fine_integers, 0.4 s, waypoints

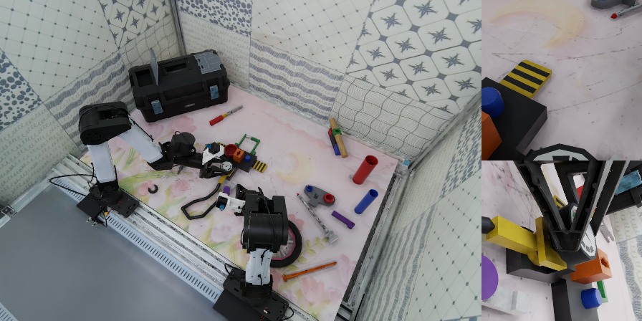R 259 -80 65, 55 79 -28, 55 -9 83, 0. L 304 12 69, 50 -78 -38, -84 -54 0, 49. Camera -131 -339 964, 46 30 -84, 54 -84 0
25885,-8016,6499,13263,20824,18541,0,30416,1156,6914,19620,-10741,13231,4898

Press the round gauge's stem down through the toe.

25782,-8031,6547,13242,20910,18419,0,29322,2117,3914,20393,-10836,12322,582
